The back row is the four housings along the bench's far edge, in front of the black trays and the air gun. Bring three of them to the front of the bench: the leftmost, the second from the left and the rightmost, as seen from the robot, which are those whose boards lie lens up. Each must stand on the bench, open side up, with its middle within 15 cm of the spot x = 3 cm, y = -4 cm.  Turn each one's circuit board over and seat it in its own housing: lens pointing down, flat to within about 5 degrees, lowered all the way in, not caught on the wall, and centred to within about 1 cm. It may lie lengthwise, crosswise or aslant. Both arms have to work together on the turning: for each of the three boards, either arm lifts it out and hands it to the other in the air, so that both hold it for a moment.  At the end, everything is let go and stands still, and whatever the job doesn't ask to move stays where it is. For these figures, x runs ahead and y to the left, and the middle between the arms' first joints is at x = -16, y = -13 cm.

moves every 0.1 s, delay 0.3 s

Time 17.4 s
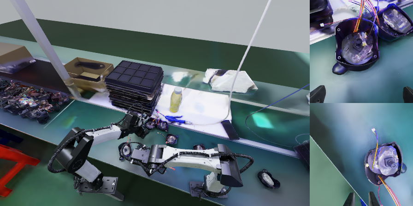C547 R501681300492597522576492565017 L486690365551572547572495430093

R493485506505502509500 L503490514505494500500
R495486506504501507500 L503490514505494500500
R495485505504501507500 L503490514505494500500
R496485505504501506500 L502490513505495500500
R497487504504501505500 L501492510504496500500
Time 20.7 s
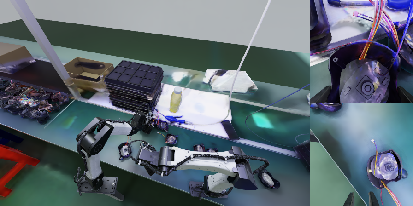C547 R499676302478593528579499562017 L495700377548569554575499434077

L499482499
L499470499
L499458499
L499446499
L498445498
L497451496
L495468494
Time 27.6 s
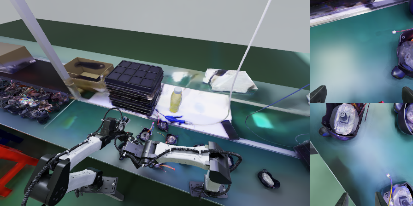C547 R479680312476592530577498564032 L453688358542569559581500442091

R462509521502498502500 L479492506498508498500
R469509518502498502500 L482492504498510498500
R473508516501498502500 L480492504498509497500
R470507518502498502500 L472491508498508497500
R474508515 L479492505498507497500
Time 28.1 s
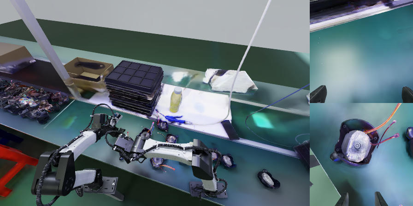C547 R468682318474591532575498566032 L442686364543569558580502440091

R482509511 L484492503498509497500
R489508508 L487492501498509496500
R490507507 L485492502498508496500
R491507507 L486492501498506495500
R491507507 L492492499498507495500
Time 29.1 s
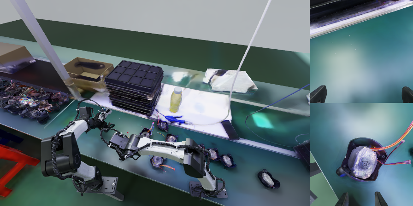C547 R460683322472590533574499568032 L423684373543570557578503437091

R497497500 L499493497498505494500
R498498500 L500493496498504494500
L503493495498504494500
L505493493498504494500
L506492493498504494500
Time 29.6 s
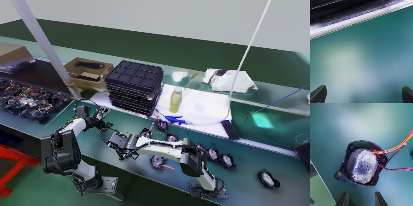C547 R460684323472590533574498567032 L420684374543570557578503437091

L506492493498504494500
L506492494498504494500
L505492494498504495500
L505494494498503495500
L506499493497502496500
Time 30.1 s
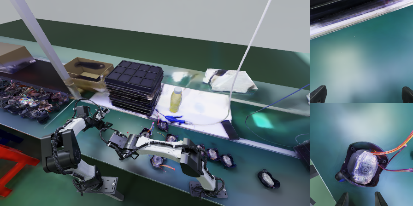C547 R459684323472590533574499567032 L420684374544570557577503436091

L505502493497502497500
L503501496498501498500
hold
hold
hold
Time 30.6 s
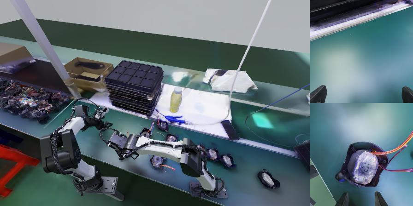C547 R459684323471590533574499568032 L421682372549568554575499434091

L498500501
hold
hold
hold
hold
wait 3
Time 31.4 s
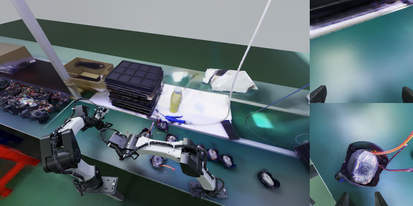C547 R459684323472590533574499568032 L421682372549568554575498434091

R499502502
R499505504
R497514508
R496522512
R495527514
R493531513
R493528510
R492523508
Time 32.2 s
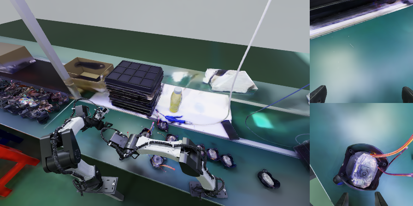C547 R459687325471590533574499567032 L421682372549568554575498434091

R494516506
R496512505
R497509503
R498508503
R499509502 L504499500498500499475
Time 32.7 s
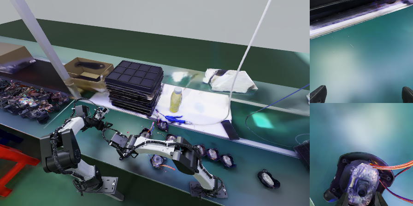C547 R457694328471590533574499567032 L421682372549568554575498434091

R500509502 L507498499496499497475
R500509502499500499490 L517496495490499493487
R500508502499500499490 L526496489483498488500
R500505502500500499484 L536496484477498484500
R500501501500500500489 L540497479474498481500
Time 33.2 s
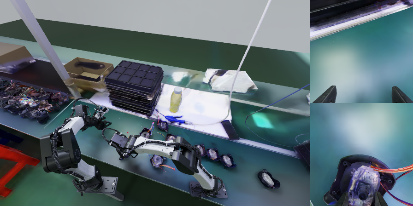C547 R456695328471590533574499567028 L421681373549568554576498434066

R499499500500500500488 L542497476472497479500
R499498500500500501494 L543496475471497478500
R499494500500500501495 L543495475470497478500
R499491500 L543493475470497478500
R500479500 L543492475470496478500
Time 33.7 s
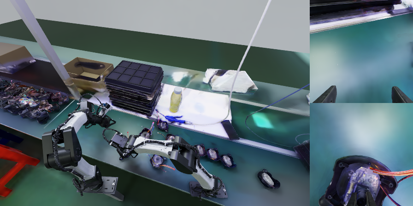C547 R457697328472590532574499567011 L432678371560569540574471439066

R500468501 L543491474470496478500
R505455502498502505490 L541491476471497479500
R511446504497504509490 L538490477472497480500
R516449503496505509490 L531491480476497483500
R519439503495506513490 L529491481478497484500
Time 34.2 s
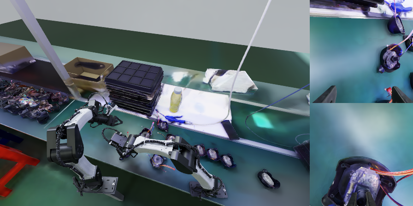C547 R455693329470590532574500567011 L446676366574563523565441453066

R521438501494507515490 L529490482478498484500
R523441500492508516490 L530491482478498484500
R524442501491509518490 L532492480476499484500
R523442501491510520490 L533490480475498483500
R519448500492509519490 L529492481477499485500
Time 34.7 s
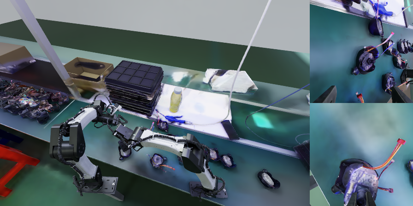C547 R461679332461587529577513563011 L456673363583553513555423468066

R517451502492509522490 L530493481476498484500
R517455503492510526490 L533494480474498482500
R521465504491511528490 L537493479472498480500
R519468506491512531490 L539490481472498480500
R515470508492511533490 L538486483474498479500
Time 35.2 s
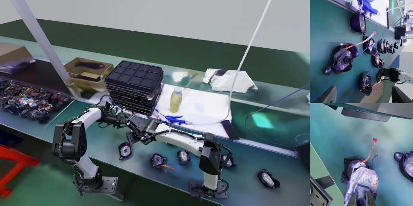C547 R471667335450583526580532551011 L466670359591541505541410488066

R512471508492511534490 L537481485476498479500
R512471509493511535490 L537475486478498479500
R511469509494511535490 L537469489480498478500
R511467509494510536490 L533467492484499479500
R511465510495510536490 L532467490485499480500
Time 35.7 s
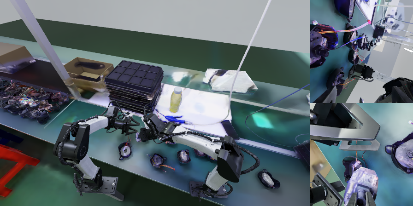C547 R483670338434571525575558531011 L480672352598522498522405523066

R512464510495510536490 L526471489488500483500
R513464510496510536490 L520478488489501487500
R514463510496509536490 L513483489493500490500
R515463510497509536490 L506484493497499494500
R515462510497509535490 L502489496500498496500
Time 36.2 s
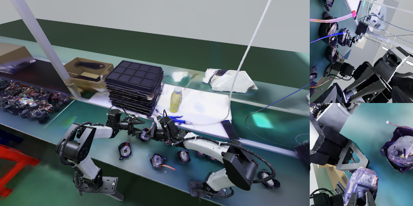C547 R492673342421553531558581510011 L489667351600505497506408539066

R514461508499508533490 L502495497
R508460506501505528490 L502498496
R506462505502504525490 L502501496
R506466504502503522490 L502502497
R507474503501503520490
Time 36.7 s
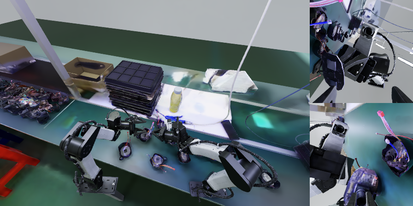C547 R500673347414532540532595493011 L490663350600500496501408540066

R507480502500503517490
R505482501500502515490
R505481501501502514490
R506481501501502514490
R506483501501502513490
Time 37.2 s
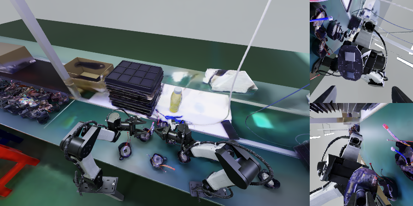C547 R504670349413518545514598489011 L490663350600499497501409541066

R504483500501501510490
R502483499502500508490
R500483498503499506490
R500485497503499505490
R500486497502499505490
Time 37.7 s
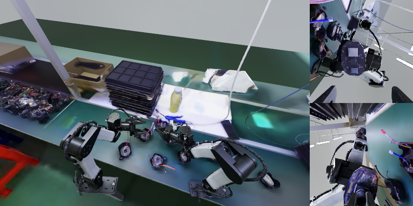C547 R505669350413511548506599486011 L490663350600499498500409541066

R500487497502499505490
R500488497502499504490
R500490498502499503490
R500492499
R501494499
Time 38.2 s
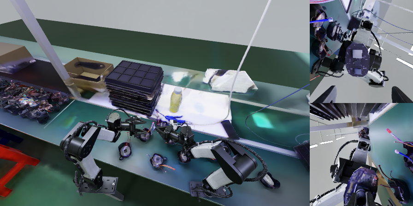C547 R505667350413509548503599487011 L490663350600499498500409541066

R501495499
R501496499
R500497500
hold
hold
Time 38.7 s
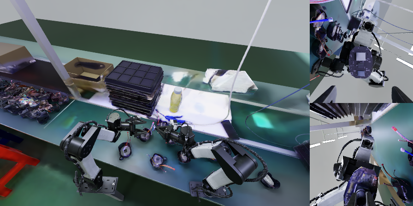C547 R505666350412506547501599488011 L490663350600499498500409541066

hold
L503500500
L506501500
L514501501500501501500
L519502504
L516502507
L515501510
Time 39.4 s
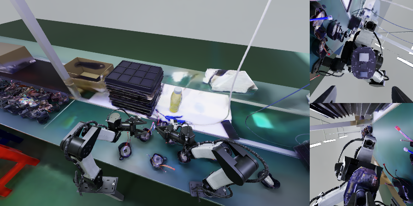C547 R505665350412506547501599489011 L492663348600499496501408540066

L513501511
L514500510
L512499510
L510499510
L510499510
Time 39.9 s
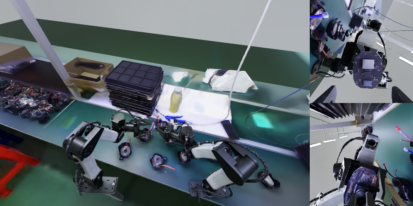C547 R505665350412506547501599489011 L498664347600500494503408540066

L511500509
L509500509
L507499509
L506498510
L505498509
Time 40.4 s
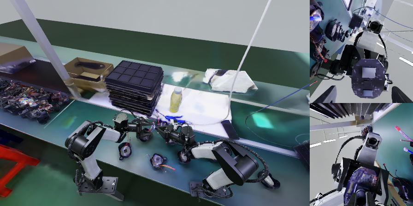C547 R505665350412506547501599489011 L501664347600500495503408540066

L504499508
L503499508
L503499508
L503500508499500500487
L502500507499500500487
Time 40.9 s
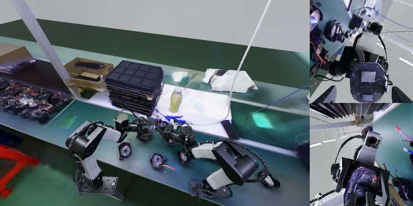C547 R505665350412506547501599489011 L502664348600500495502408540066

L501500504499500500484
L500499501499500500490
L500499501500500500482
L500499501500500500487
L500499500500500500492
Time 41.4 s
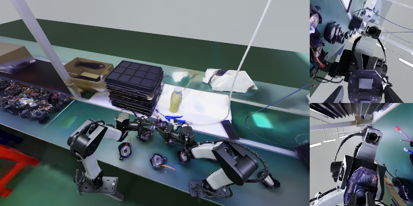C547 R505665350412506547501599489011 L503664350600500496502408540045

L500499500500500500492
L500499500500500500492
hold
R500500500501500500514
R500500500501500500510
R501500500501500500520
R501500500500500500511
R505500500500500500506 L497500498501500502490
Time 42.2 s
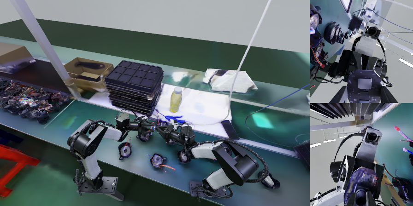C547 R506665350412506547501599488022 L503664350600501496502409541040

R509500500 L494501497501500505490
R517500499 L487503493502500512490
R523501496501498499500 L480501489504501517490
R520502494503496494500 L474505486504501523490
R511504490504493489500 L469514485502501527490
